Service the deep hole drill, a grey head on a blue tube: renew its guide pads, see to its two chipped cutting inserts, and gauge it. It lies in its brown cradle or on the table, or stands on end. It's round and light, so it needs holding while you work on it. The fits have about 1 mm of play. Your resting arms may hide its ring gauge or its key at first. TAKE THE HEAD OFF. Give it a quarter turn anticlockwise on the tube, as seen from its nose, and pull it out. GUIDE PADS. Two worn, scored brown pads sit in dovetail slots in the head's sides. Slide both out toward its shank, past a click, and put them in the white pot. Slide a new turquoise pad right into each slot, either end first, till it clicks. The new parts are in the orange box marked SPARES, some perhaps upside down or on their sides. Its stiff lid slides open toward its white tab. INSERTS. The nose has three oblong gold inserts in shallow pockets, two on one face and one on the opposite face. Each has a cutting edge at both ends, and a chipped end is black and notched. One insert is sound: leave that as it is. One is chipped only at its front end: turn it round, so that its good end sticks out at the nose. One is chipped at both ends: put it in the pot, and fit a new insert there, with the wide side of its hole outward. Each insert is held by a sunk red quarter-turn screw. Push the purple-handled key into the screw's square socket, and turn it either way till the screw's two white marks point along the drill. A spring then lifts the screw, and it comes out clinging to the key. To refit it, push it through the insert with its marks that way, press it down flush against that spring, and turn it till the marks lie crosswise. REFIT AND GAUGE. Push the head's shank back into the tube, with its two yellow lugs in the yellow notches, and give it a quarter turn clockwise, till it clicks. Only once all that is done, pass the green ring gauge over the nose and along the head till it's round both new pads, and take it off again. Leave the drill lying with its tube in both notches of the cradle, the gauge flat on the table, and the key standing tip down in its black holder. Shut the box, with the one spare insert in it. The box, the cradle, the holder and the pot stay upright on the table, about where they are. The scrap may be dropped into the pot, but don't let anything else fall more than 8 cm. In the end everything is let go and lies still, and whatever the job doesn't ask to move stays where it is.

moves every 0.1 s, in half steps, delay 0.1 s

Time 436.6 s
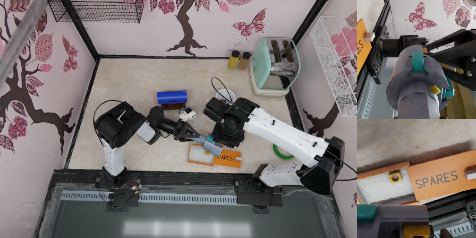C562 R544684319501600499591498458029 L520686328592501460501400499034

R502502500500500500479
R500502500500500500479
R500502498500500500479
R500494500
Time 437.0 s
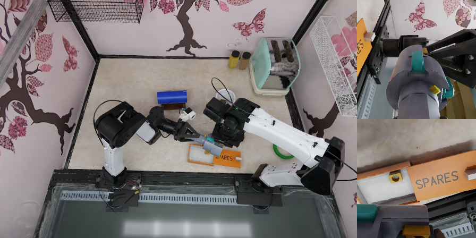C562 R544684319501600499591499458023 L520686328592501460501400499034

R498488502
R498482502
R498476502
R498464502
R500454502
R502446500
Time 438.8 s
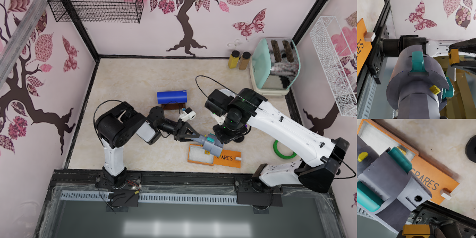C562 R545673320501600499587499549023 L520686328592501460501400499034

R498494504500336498490
R496494504500336498490
R496494504498336498490
R496494504498336500490
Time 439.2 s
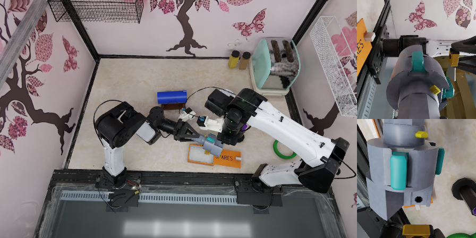C562 R545673321502600501529499596023 L520686328592501460501400499034

R496494502498336500490
R496494502498336500490
R494494502498336500490
R496494502498354500490
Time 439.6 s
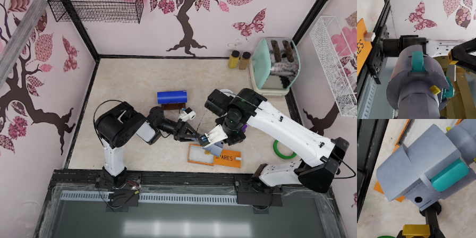C562 R544673322501600501454500589023 L520686328592501460501400499034

R496494502498372500490
R494492504498414500490
R494492504496446498490
R494492504498472498490
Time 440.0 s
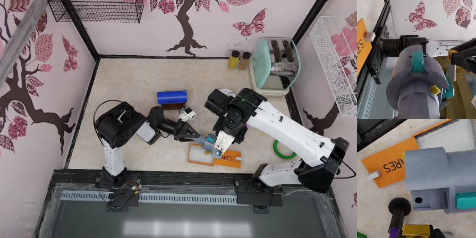C562 R543672322500600501414500552023 L520686328592501460501400499034

R496494502496484498490
R500496498498490498490
R502498494500494500490
R502498494
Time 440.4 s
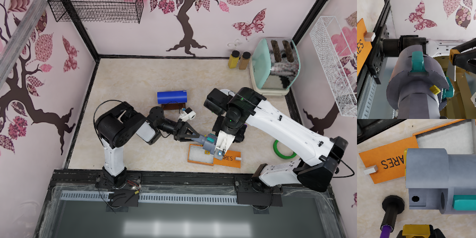C562 R543672322500600501411500545023 L520686328592501460501400499034

R502498496
R502498496
R502498496
R502498494
R502498494
R502498496
R504498496
R504500496
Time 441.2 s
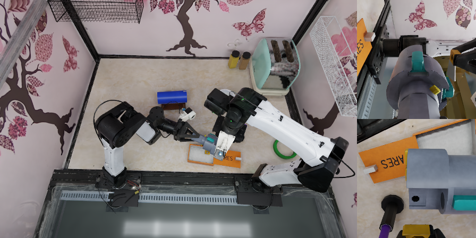C562 R543672322500600501410499544023 L520686328592501460501400499034

R502500496
hold
hold
hold
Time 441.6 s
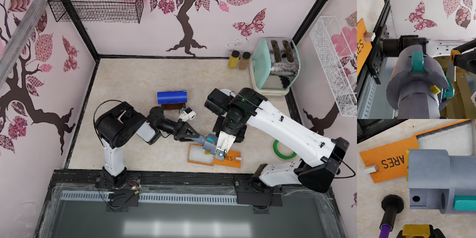C562 R543672322500600501410499543023 L520686328592501460501400499034

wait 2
R500504502
R502508502
R502516504
R500522506502502502490
R495528510504502504490
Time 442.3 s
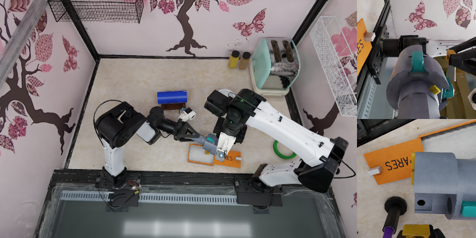C562 R544674321502600499410502543023 L520686328592501460501400499034

R491528511506500506490
R489524513506500506490
R489520515508500507490
R489516515508502507490
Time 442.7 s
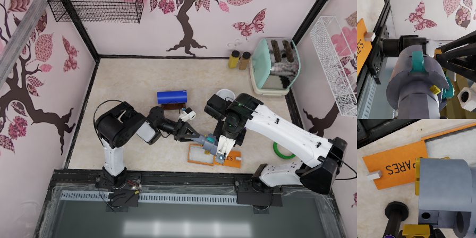C562 R545678320503600499410503543023 L520686328592501460501400499034

R489516515506502506490
R489514513506502506490
R491514513506502506490
R491510511504500506490
